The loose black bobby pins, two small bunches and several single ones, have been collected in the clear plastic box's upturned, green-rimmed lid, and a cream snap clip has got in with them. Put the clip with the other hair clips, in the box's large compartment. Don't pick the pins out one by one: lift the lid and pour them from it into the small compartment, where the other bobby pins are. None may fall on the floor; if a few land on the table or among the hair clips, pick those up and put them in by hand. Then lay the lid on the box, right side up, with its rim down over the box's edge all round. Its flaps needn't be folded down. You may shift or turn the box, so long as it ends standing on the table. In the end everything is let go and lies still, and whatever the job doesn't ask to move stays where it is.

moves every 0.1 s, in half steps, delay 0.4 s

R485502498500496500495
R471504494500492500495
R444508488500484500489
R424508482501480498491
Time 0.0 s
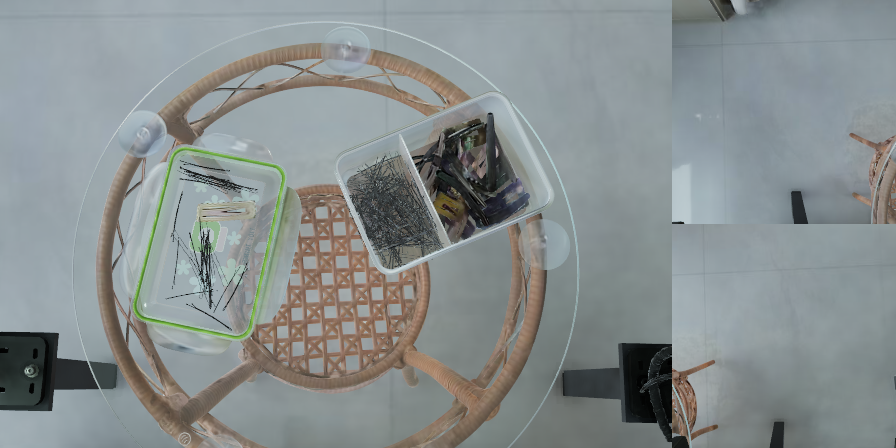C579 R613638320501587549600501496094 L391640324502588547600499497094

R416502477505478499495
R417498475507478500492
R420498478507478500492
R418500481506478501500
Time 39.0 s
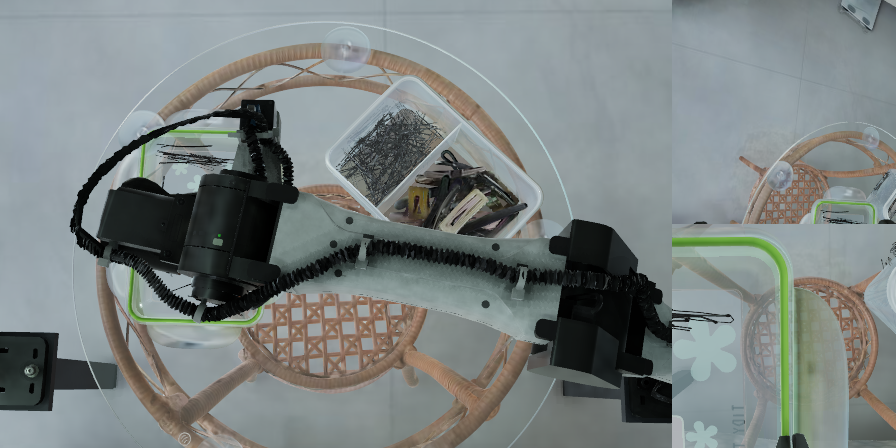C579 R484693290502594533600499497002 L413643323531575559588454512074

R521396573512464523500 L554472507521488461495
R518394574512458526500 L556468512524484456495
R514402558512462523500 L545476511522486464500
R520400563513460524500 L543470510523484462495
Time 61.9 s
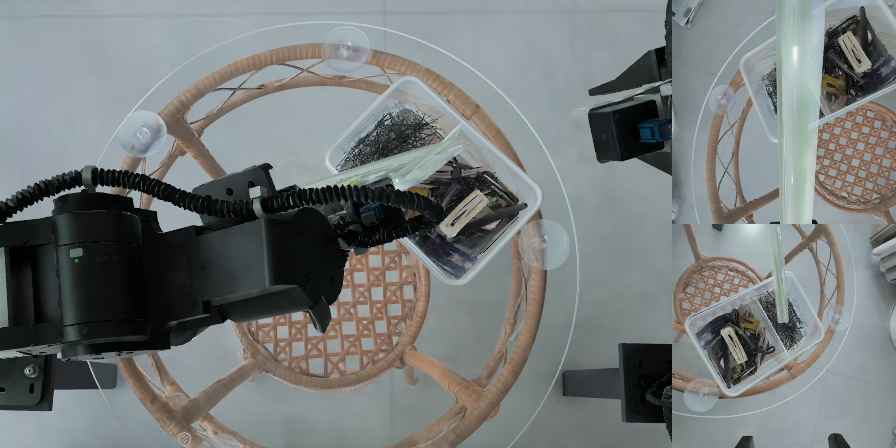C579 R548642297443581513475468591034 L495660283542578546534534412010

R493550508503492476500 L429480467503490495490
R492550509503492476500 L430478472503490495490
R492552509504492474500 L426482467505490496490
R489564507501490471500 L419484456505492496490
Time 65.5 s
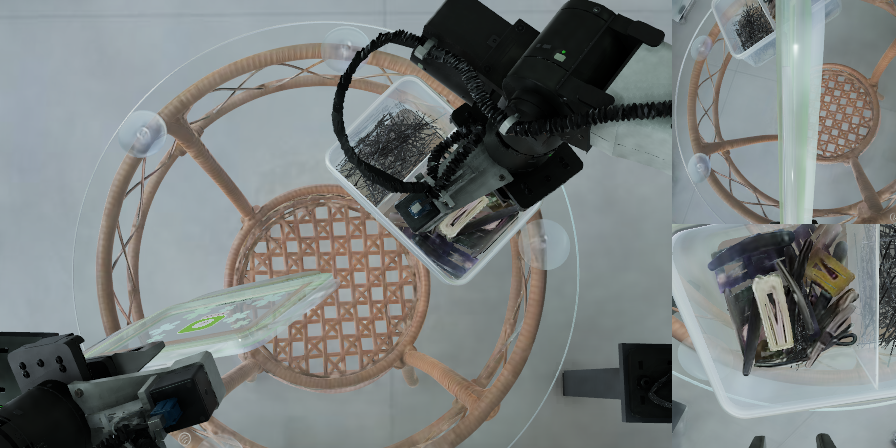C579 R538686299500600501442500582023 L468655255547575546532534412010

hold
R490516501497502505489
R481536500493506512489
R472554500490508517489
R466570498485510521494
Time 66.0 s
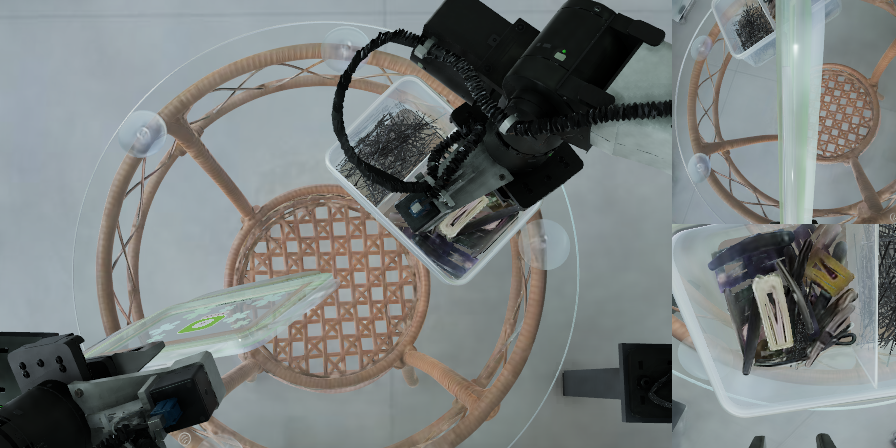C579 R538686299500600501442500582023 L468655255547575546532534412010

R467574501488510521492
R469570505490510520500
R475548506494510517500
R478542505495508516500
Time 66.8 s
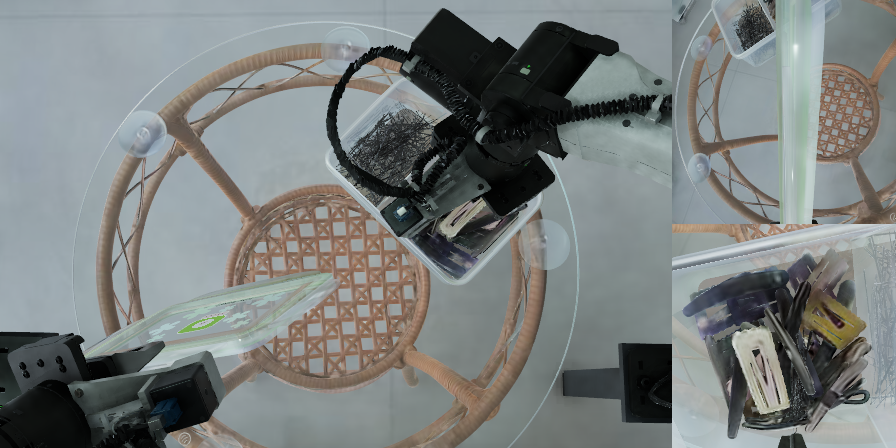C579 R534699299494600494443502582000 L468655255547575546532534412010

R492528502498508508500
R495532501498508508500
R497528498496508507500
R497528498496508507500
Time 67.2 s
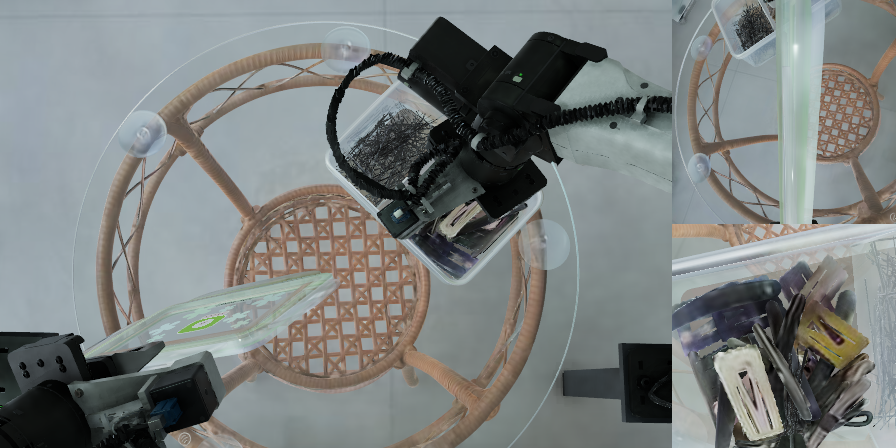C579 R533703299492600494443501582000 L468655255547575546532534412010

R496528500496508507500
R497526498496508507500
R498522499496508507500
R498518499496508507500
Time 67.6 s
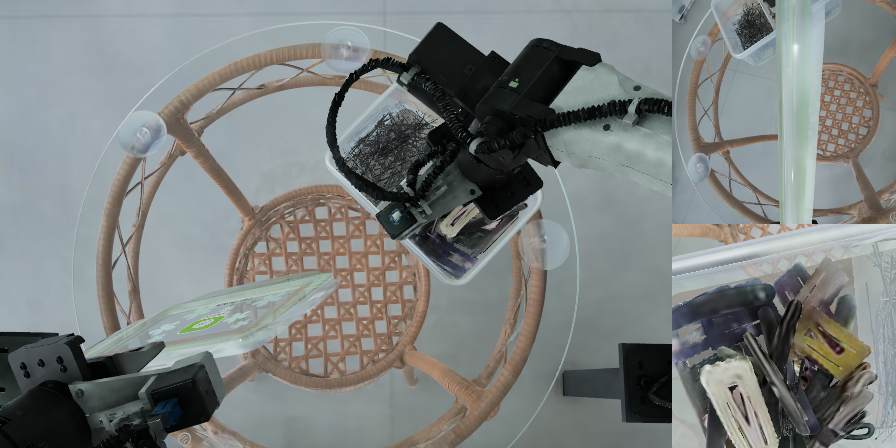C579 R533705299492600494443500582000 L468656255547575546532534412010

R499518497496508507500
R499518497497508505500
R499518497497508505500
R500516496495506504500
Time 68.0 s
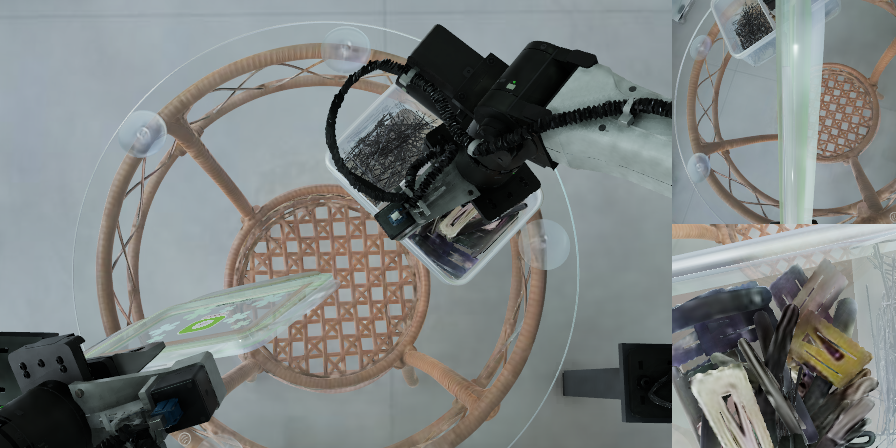C579 R533707299491599494443500582000 L468656255547575546532534411010

R500516496498506503500
R500516496498506503500
R509508489494506499500
R519498481490506494500
R514474485490512497514
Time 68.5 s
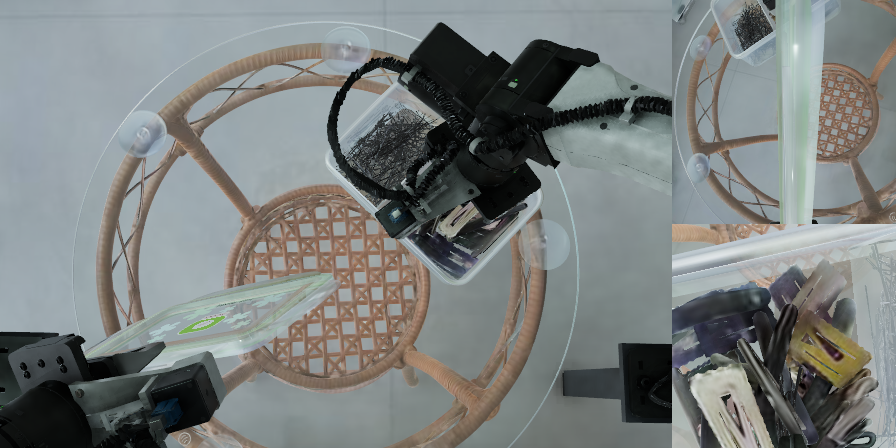C579 R533707299490599494444500583000 L468656255547575546532534411010

R509448489492520498507
R503442490493534500507
R495440497495544504500
R495452492493554503511
R497458489492558502508
R497462489492560502512
R497464486492562502508
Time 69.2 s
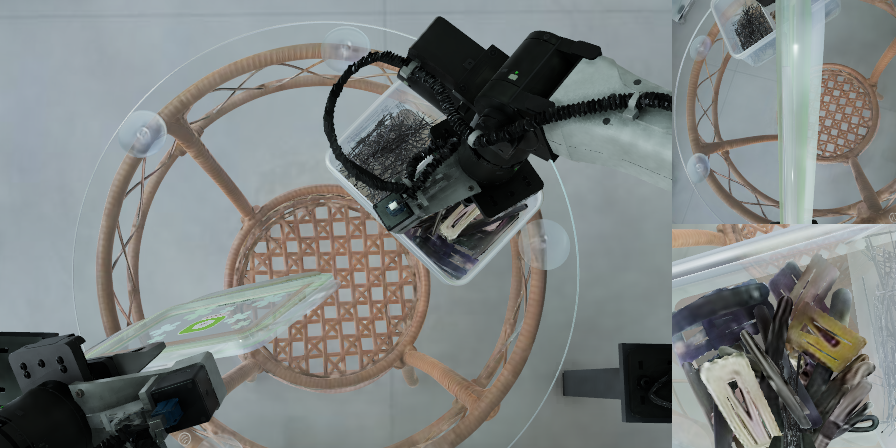C579 R533704299492599492451504587009 L468656255547575546532534411010

R496464488493564503512
R496464488493564503508
R496464488493562503511
R497466486492562502508
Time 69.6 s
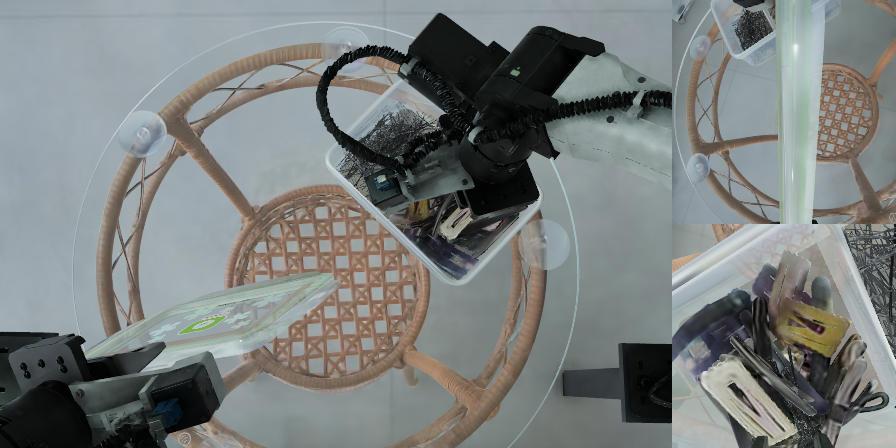C579 R534703298493599490474508596023 L468656255547575546532534411010

R498468485492562502511
R498470485492562502508
R499470483492562502512
R500470481492562502508
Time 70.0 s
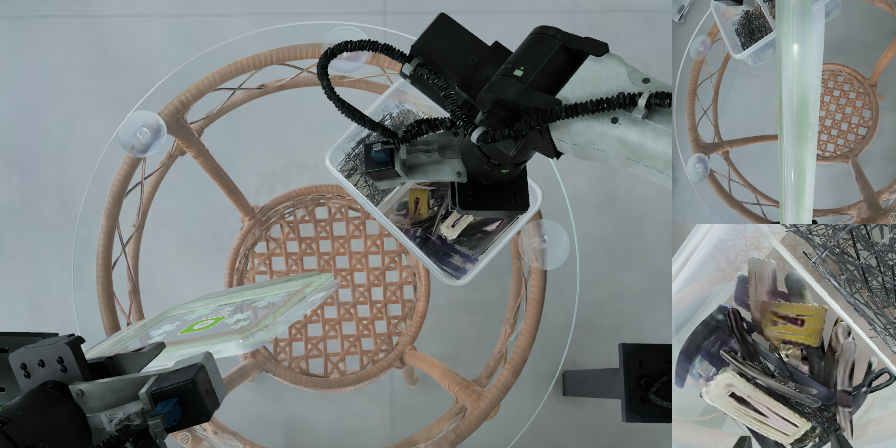C579 R534702297493599489503511599038 L468656255547575546532534411010

R501472479490562501511
R502476478490562501508
R502478478490558501511
R501480479492556502507
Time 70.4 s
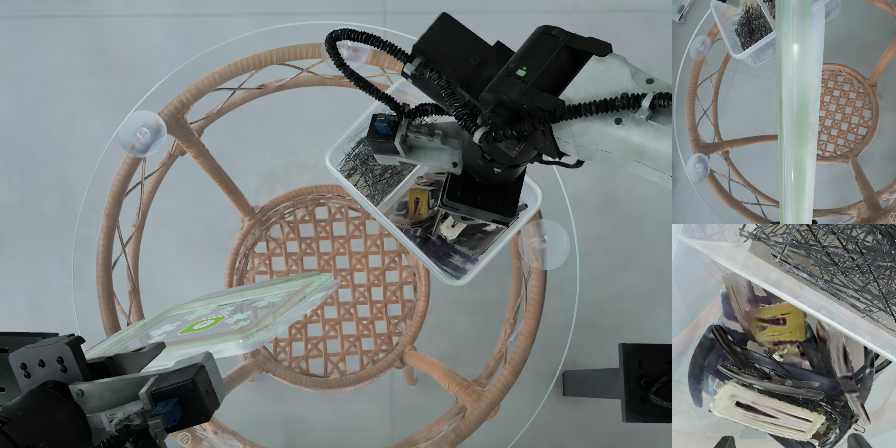C579 R534701297491599488530514594053 L468656255547575546532534411010

R495490485494542506505
R492498490498530508500
R489498496501520510500
R488496497504512509500
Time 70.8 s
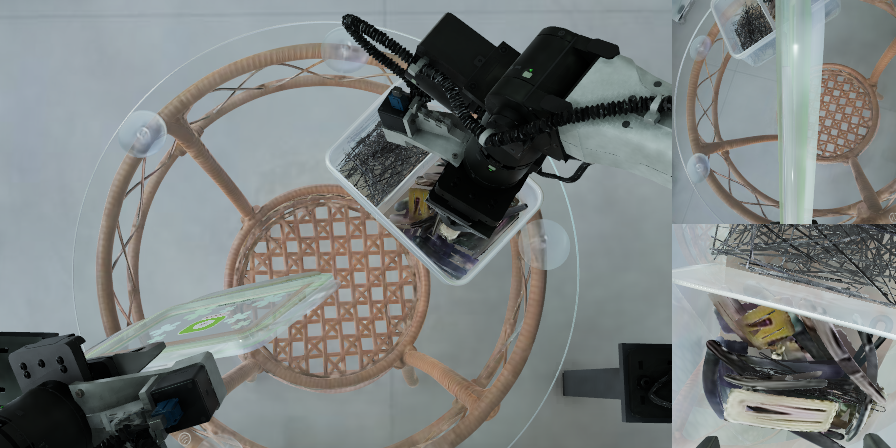C579 R534700295490599487555516582067 L468656255547575546532534411010

R490496497502508508500
R494500494501506505500
R495502492501504505500
R496506491500504504500
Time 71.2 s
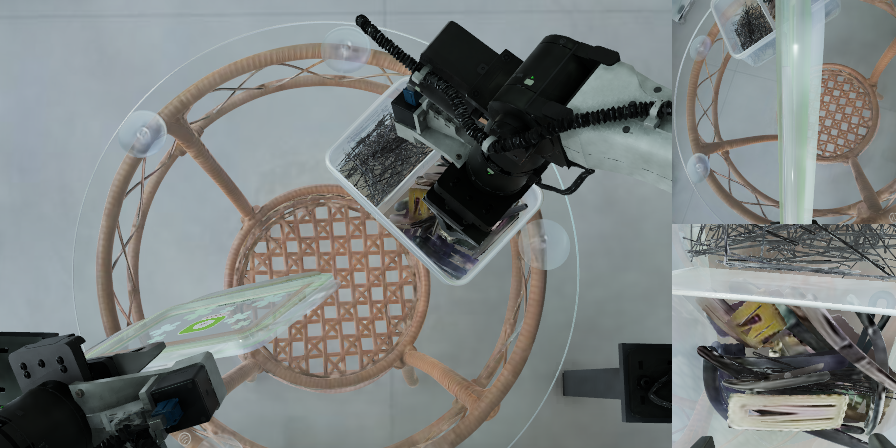C579 R535702294490598486566517573070 L468656255547575546532534411010

R495504492501504505500
R494500494501504505500
R491498495501502505500
R490494497501502505500
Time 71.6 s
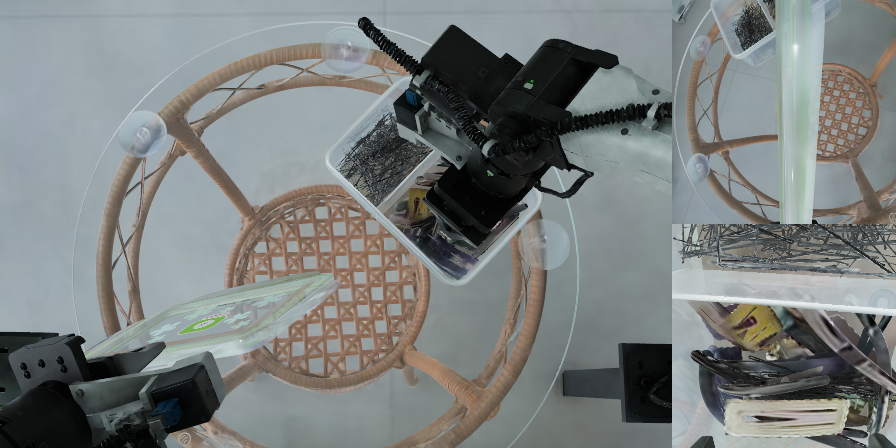C579 R535703293490598486567517572070 L468656255547575546532534411010

R490494497501502505500
R490494497501502505500
R493494496501502505500
R497494498
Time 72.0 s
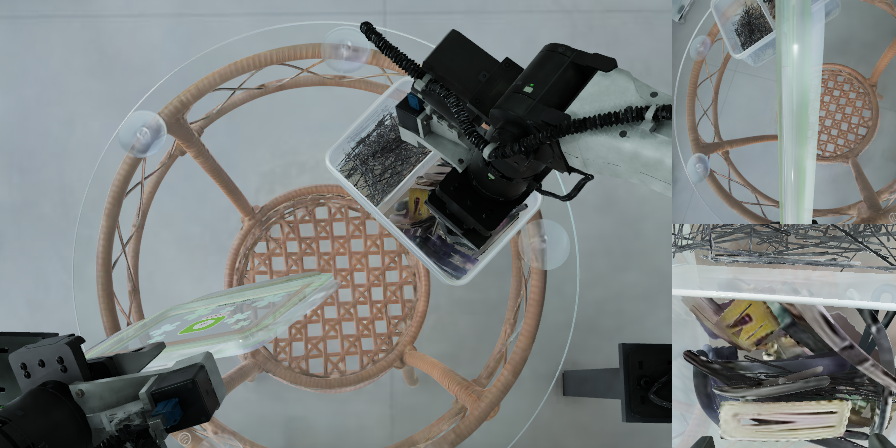C579 R536704293490598486568517571070 L468656255547575546532534411010

R498494499
R496490502
R497492501
R499494502
hold
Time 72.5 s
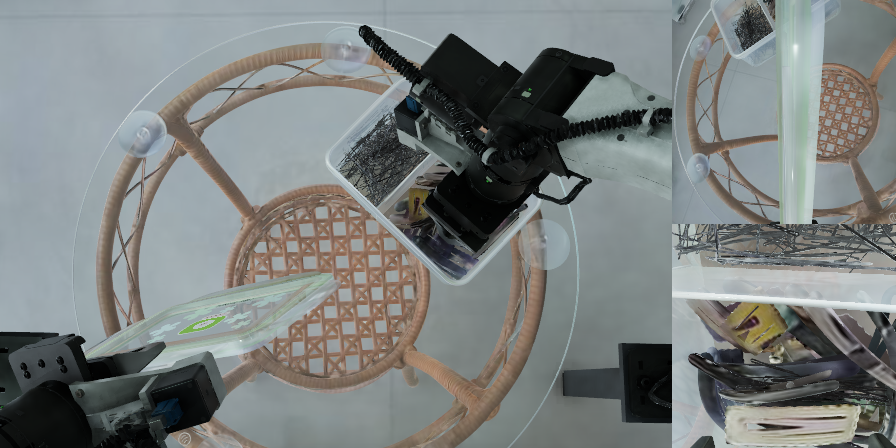C579 R535705292489598485568518571070 L468656255547575546532534411010

hold
hold
R501506498
R501512498
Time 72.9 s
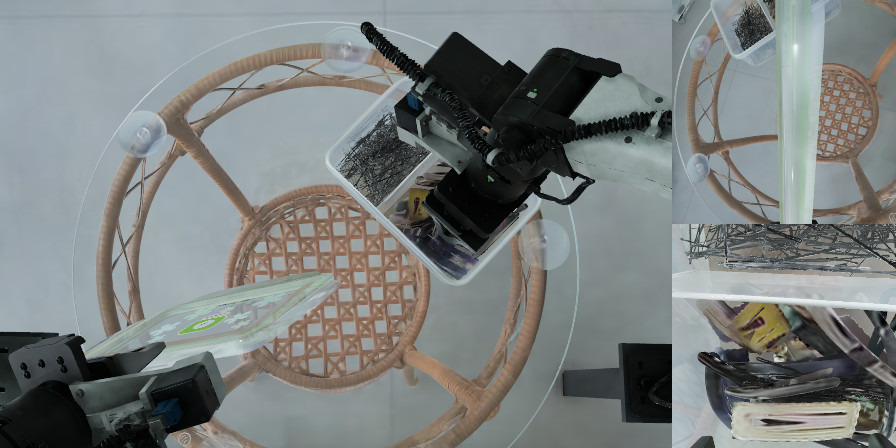C579 R534703293487598486568519571070 L468656255547575546532534411010

R501518498500500500507
R499520497500500500507
R498520499
R498520499
R498522499
R498524499
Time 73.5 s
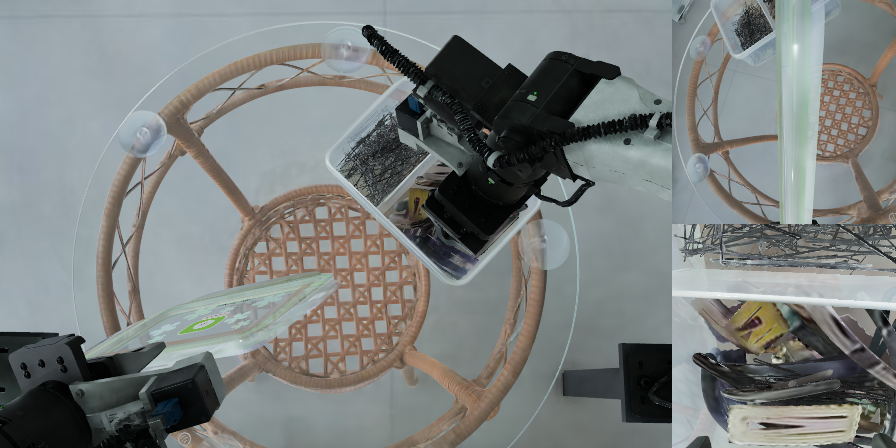C579 R535705292487598486568519571075 L468656255547575546532534411010

R498520499
R500518500
R500516500
R501516498
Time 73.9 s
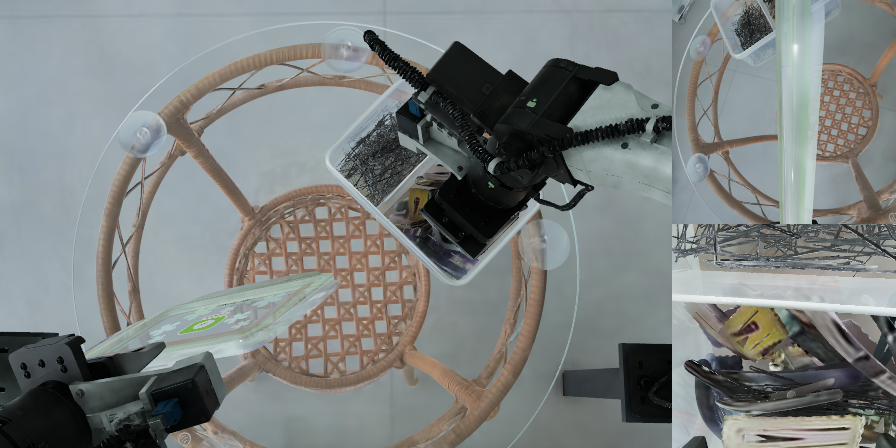C579 R535706292486598487568519571077 L468656255547575546532534411010

R501516498
R502516497
R504514498
R504514498
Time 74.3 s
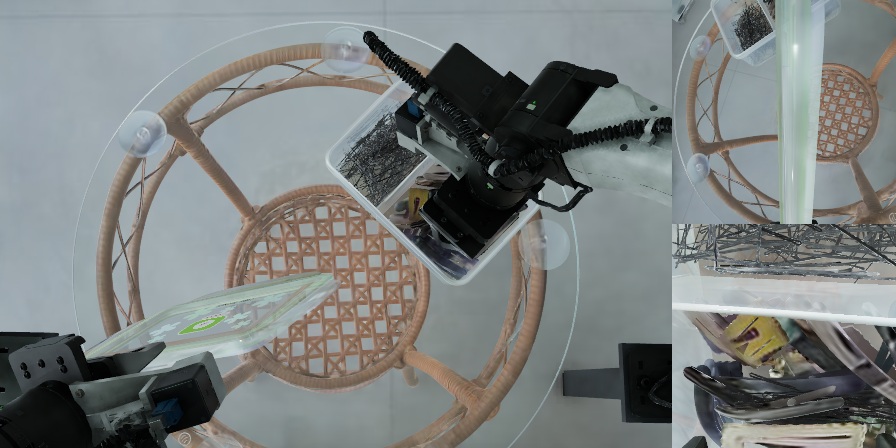C579 R534707292486598488568519571077 L468656255547575546532534411010

R504512498
R501506498
R501502498
hold
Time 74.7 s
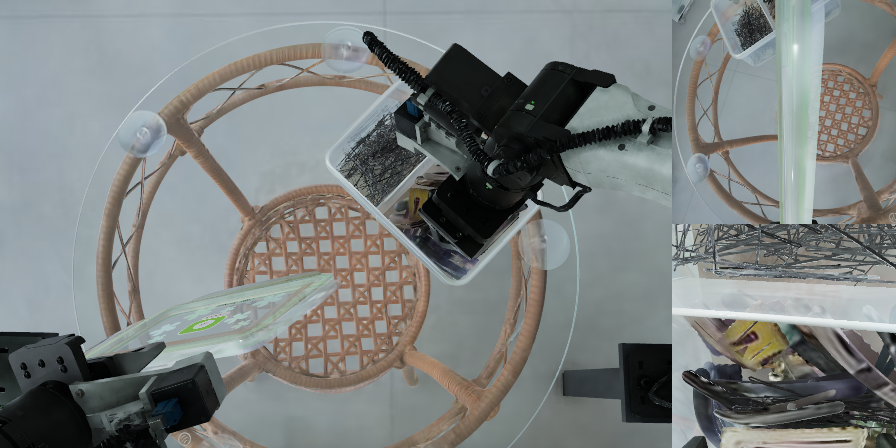C579 R534708292486598487568519571077 L468656255547575546532534411010

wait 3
R502500501500500500480
R502500501500500500480
R502500501500500500490
hold
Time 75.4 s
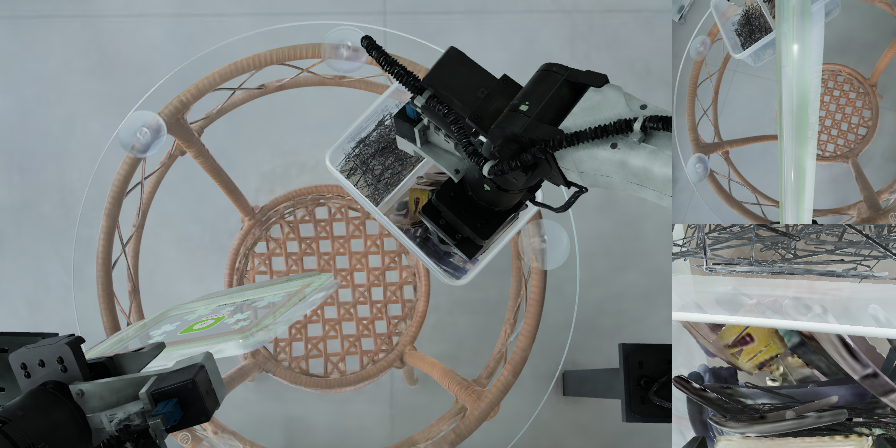C579 R534709292487598486568519571077 L468656255547575546532534411010

hold
hold
R500484500
R500466500
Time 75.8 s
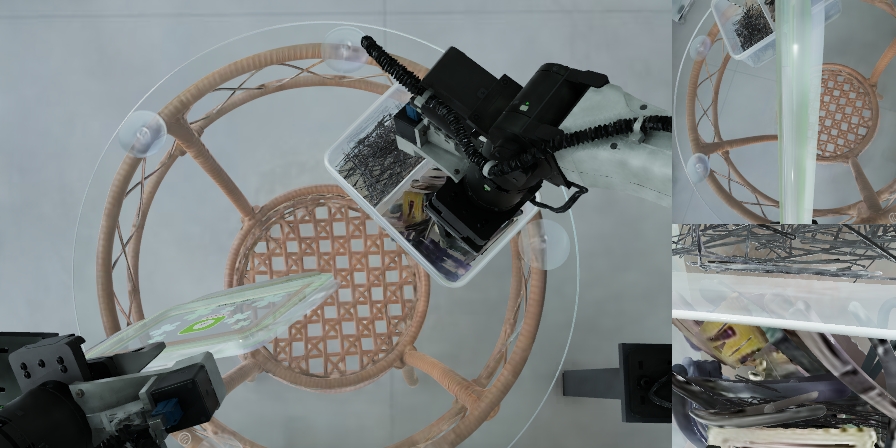C579 R535709292487598486568519571058 L468656255547575546532534411010

R492454505504500498500
R484442511506500494500
R463444527516500489500
R454458533520500482500
R469480528517502480500
R483496525514504476500
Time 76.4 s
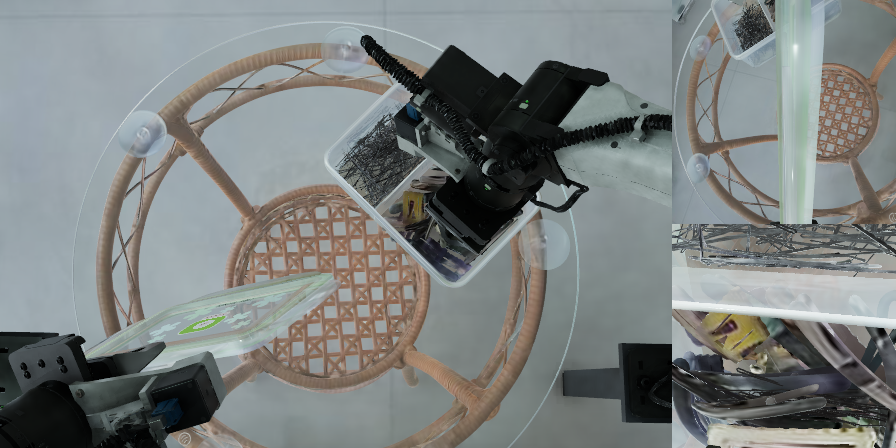C579 R534707292488598486568519571058 L468656255547575546532534411010

R493498524515506479500
R490494524515504483500
R496500519513502487500
R503504514509502489500
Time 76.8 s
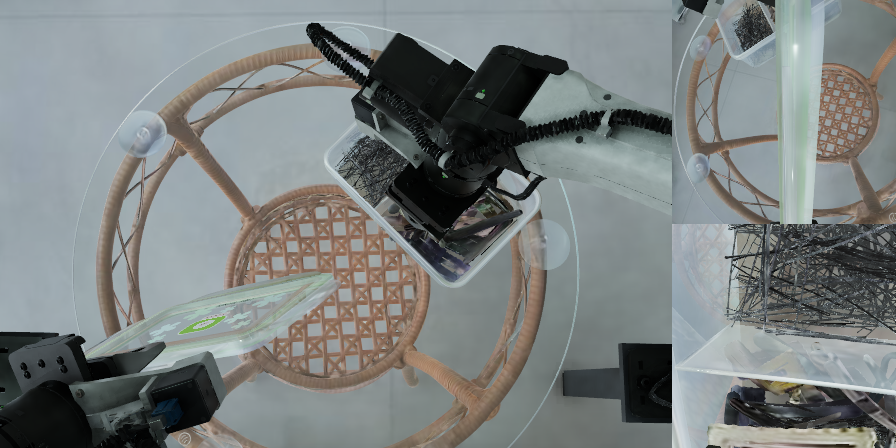C579 R525702296491599493567512573058 L468656255547575546532534411010

R504508512507502492500
R503504511506502494500
R501508510508502495500
R501512510507502497500
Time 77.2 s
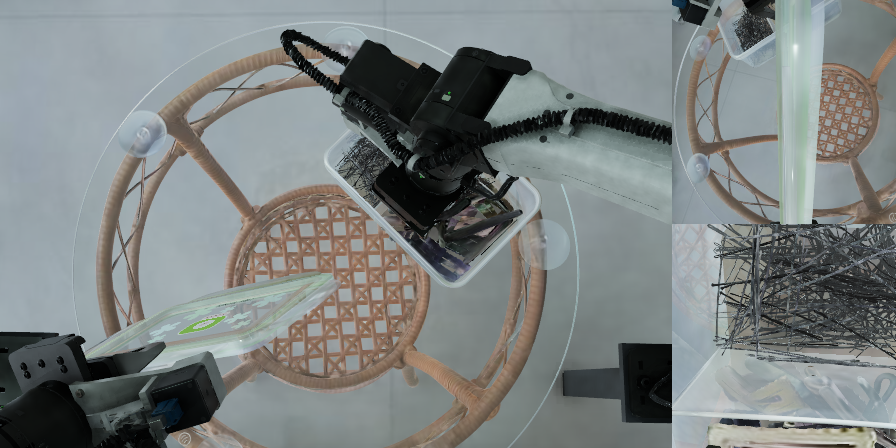C579 R523704297497600497568505573058 L468656255547575546532534411010

R501516510507502497500
R502516508505500496500
R502510508505500496500
R501506510507500497500
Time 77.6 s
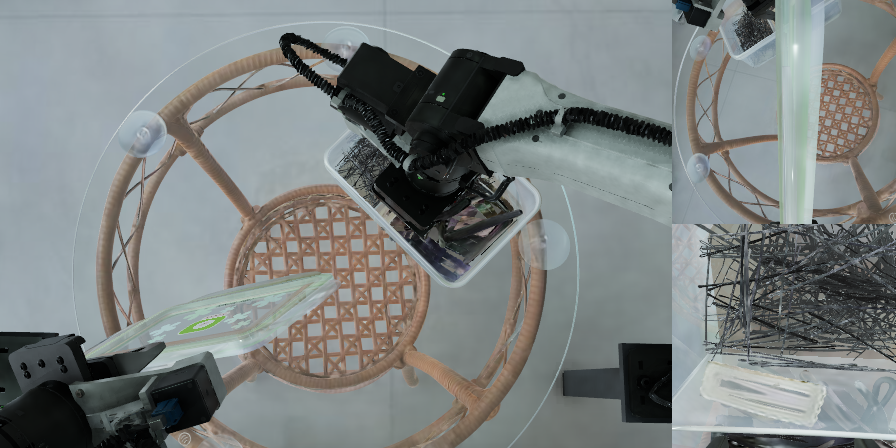C579 R523705298498600497569503572058 L468656255547575546532534411010

R502502508507500497500
R502502508507500497500
R503502507505500496500
R503502507
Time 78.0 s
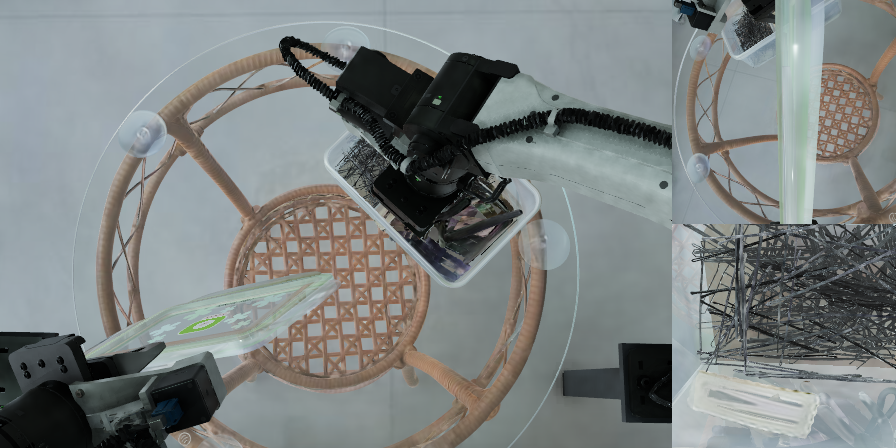C579 R523707298499600497569503572058 L468656255547575546532534411010

R502502504
hold
hold
hold
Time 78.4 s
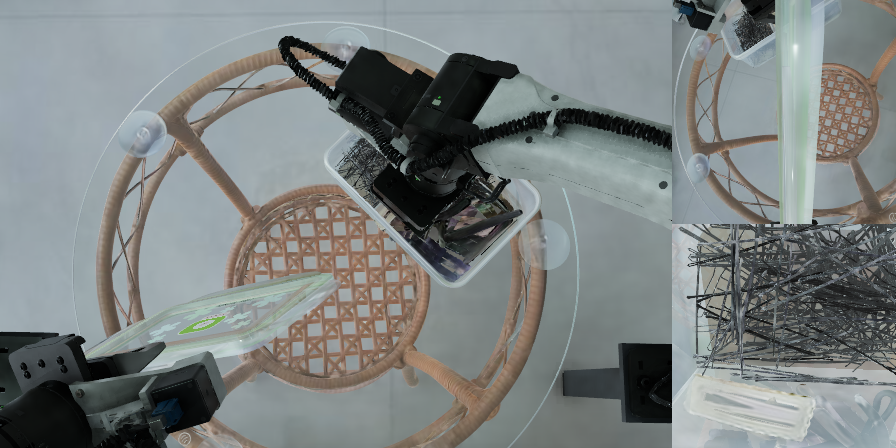C579 R524707298499600498569502572058 L468656255547575546532534411010

hold
R509488494498502496500
R517480487494500491500
R512458488495500497500
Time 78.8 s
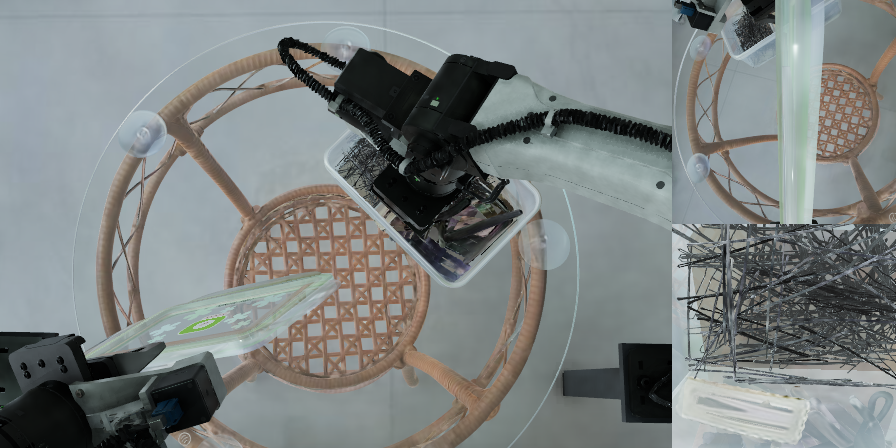C579 R524708299500600499569500572058 L468656255547575546532534411010

R501436491495498504500
R509430485496498511510
R521432477493496515510
R533436473492496516506
R537450469492496514500
R537464473490498508500
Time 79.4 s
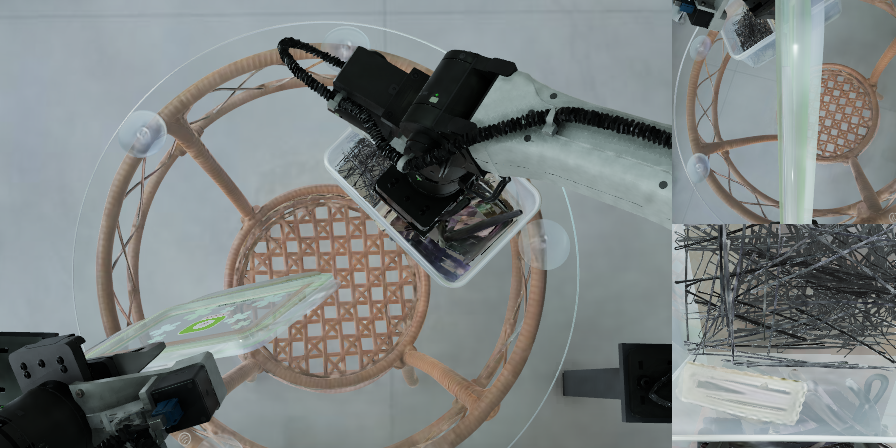C579 R525706298502600498569500572060 L468656255547575546532534411010

R534472478491498506500
R529472483494498506500
R529472483494498506500
R525470485495498509500
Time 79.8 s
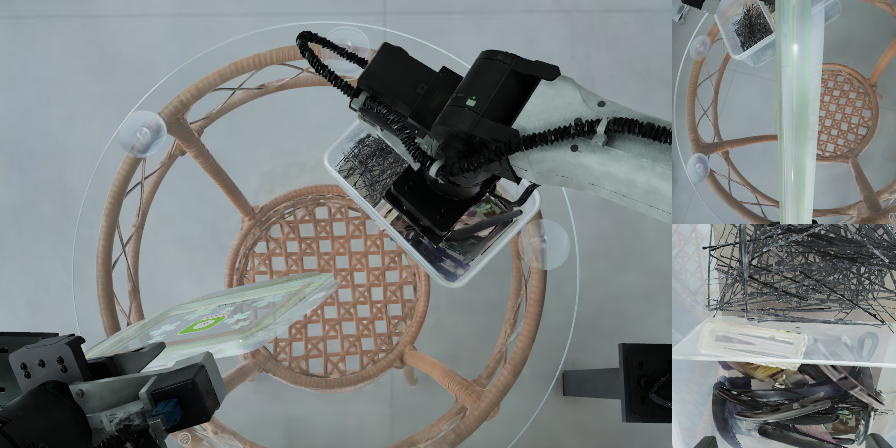C579 R528700295497600498569503572068 L468656255547575546532534411010

R525470485495498509500
R523472486493496508500
R517472487496496507500
R513474489496496507500
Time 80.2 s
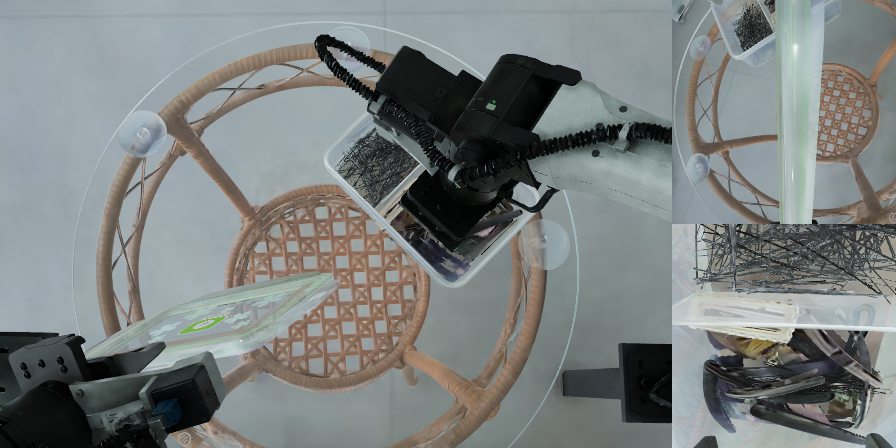C579 R531699294498600496570504572068 L468656255547575546532534411010

R512476488496496507500
R512476488496496507500
R511476490496496507500
R511476490496496507500
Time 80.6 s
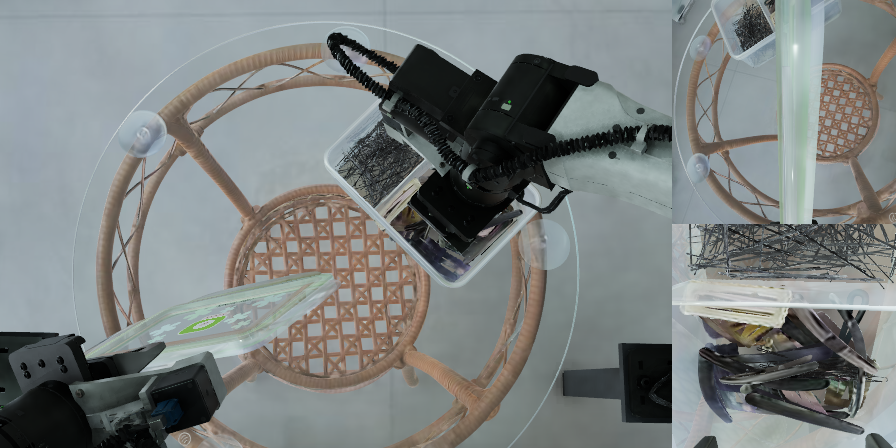C579 R533699293497600496570505571068 L468656255547575546532534411010

R507478492497496505500
R507488492
R504498493
R504502498
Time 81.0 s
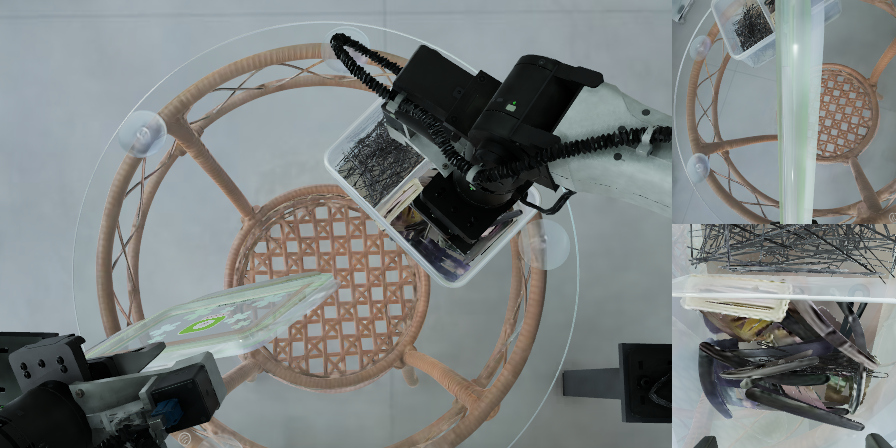C579 R533698293496600496570506571068 L468656255547575546532534411010

hold
hold
hold
hold
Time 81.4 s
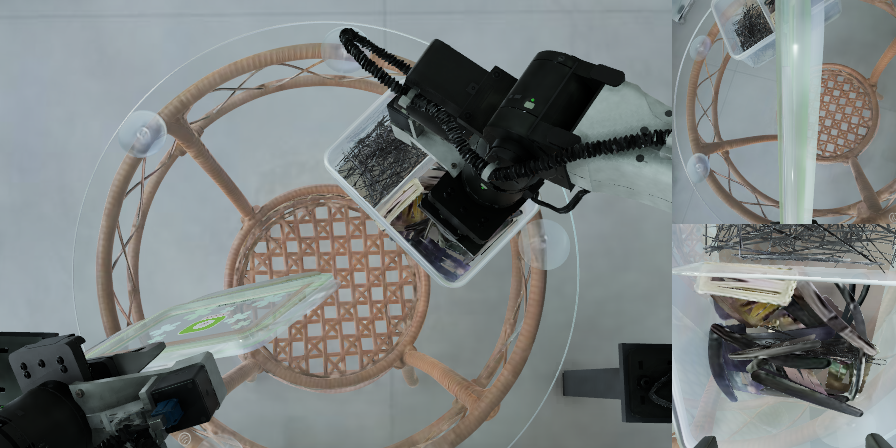C579 R534695292494600494568508573068 L468656255547575546532534411010

R499502502502486501500
R500502504502472504500
R501504505504460505489
R500504507506452506489
R495504509505446508487
R491502511508444510492
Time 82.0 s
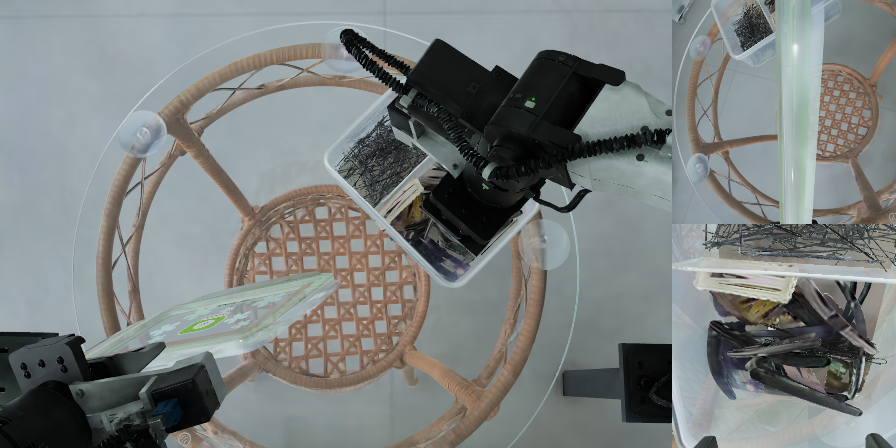C579 R534696292494600494566508575068 L468656255547575546532534411010

R490502513507442511489
R490502513507442511493
R487502513509442512490
R485502514509444512493
